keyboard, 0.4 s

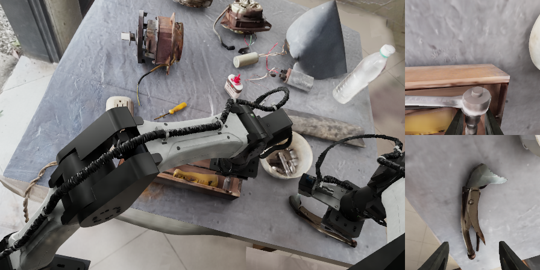R 411 642 162, 4 100 6, 52 -7 85, 58. L 185 662 266, 15 98 11, 97 -13 -19, 25. Camera 717, 15 87 47, 99 -17 0

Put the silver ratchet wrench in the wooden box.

L> f1 x25
